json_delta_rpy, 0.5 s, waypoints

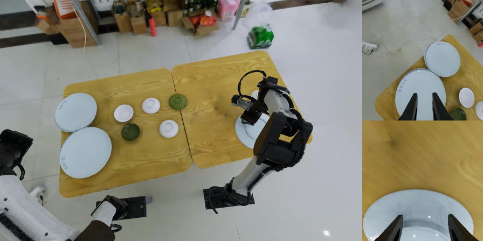R 341 -386 31, 4 5 -100, 73 -68 0, 61. L 235 448 295, 55 41 -73, 76 -60 23, 20. Camera 48 -29 802, 37 -4 -93, -11 -99 0

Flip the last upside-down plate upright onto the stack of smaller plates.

{"right": {"position": {"x": -32.8, "y": 10.0, "z": -4.3}, "rotation": {"roll": -2.2, "pitch": 3.5, "yaw": 13.3}, "grip": 0.63}, "left": {"position": {"x": 0.0, "y": 0.1, "z": 0.2}}}
